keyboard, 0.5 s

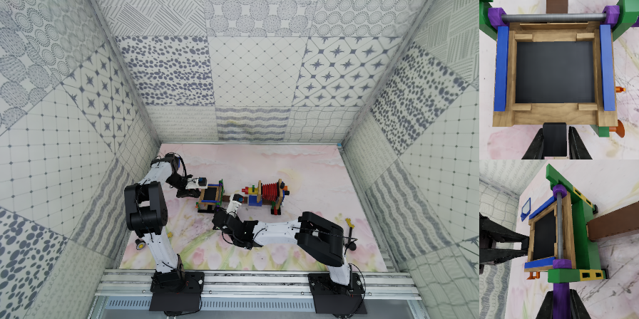R -94 811 359, -47 49 73, 69 72 -4, 14. L -204 824 448, 51 86 -1, -5 2 -100, 23. Camera 906, 0 78 62, 100 0 0

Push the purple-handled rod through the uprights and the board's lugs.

R> d1 r1 w4 e1 x14 L> r1 w2 x1
